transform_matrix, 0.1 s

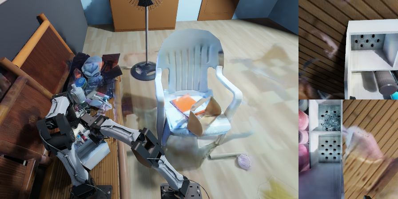R 273 221 450, 27 27 -93, 75 -66 3, 33. L 347 401 432, -12 10 -99, -68 -73 0, 3. Camera -109 -60 1222, 65 -1 -76, -2 -100 0
right matrix: 0.600 0.754 0.266 0.273 0.707 -0.656 0.265 0.221 0.375 0.029 -0.927 0.450; gripper: 0.033
left matrix: 0.719 -0.685 -0.117 0.347 -0.677 -0.729 0.104 0.401 -0.157 0.005 -0.988 0.432; gripper: 0.003

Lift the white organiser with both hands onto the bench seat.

right matrix: 0.606 0.754 0.255 0.270 0.702 -0.657 0.274 0.221 0.373 0.013 -0.928 0.464; gripper: 0.034
left matrix: 0.727 -0.677 -0.111 0.346 -0.670 -0.736 0.098 0.405 -0.148 0.004 -0.989 0.433; gripper: 0.000
